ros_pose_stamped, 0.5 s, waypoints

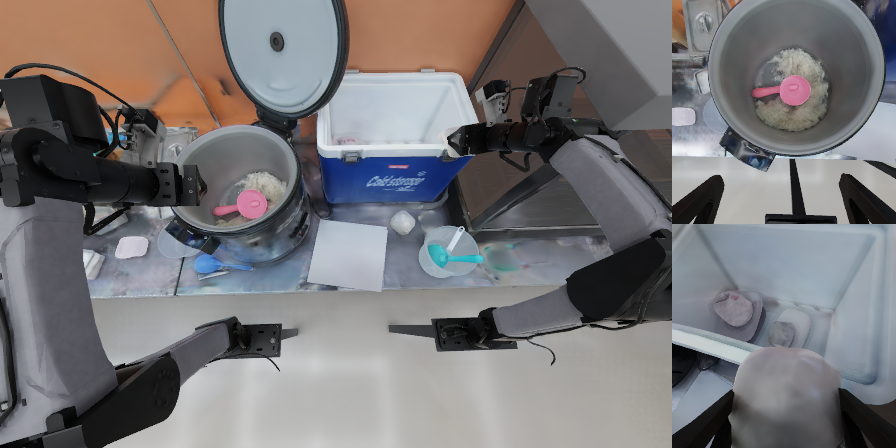R 472 -283 412, 67 27 -69, 28 -95 -11, 75. L 278 358 494, 47 2 -88, 2 -100 -1, 92. Camera 30 67 882, 40 -2 -92, -3 -100 1
right_pose: {position: {x: 0.4716, y: -0.2830, z: 0.4123}, orientation: {x: -0.914, y: -0.108, z: -0.377, w: 0.105}}
right_gripper: {position: 0.0751}
left_pose: {position: {x: 0.2785, y: 0.3576, z: 0.4943}, orientation: {x: -0.970, y: -0.006, z: -0.244, w: 0.008}}
left_gripper: {position: 0.0920}

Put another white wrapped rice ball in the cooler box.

right_pose: {position: {x: 0.5548, y: -0.2791, z: 0.3988}, orientation: {x: -0.925, y: -0.066, z: -0.371, w: 0.049}}
right_gripper: {position: 0.0730}
left_pose: {position: {x: 0.2784, y: 0.3575, z: 0.4944}, orientation: {x: -0.970, y: -0.006, z: -0.244, w: 0.008}}
